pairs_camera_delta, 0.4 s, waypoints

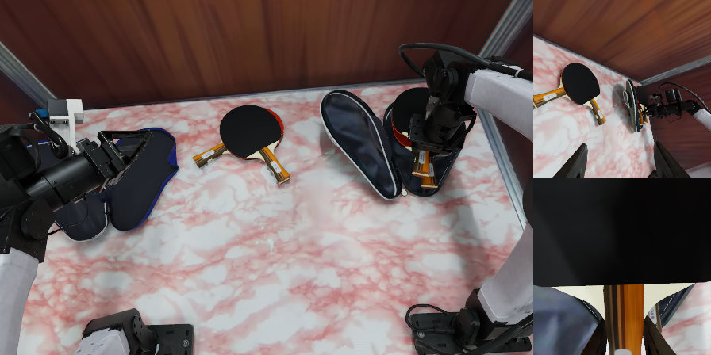R 349 -58 737, 11 40 91, 96 21 -21, 29. L -210 -56 546, 64 -51 58, 52 -26 -81, 57. Camera 729, -9 -44 -89

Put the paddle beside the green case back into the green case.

R: position x=+2 y=+16 z=+21 rotation rx=-0.9 ry=+0.5 rz=-0.2 grip=-29 | L: position x=+0 y=+0 z=+0 rotation rx=+0.0 ry=+0.0 rz=+0.0 grip=-1
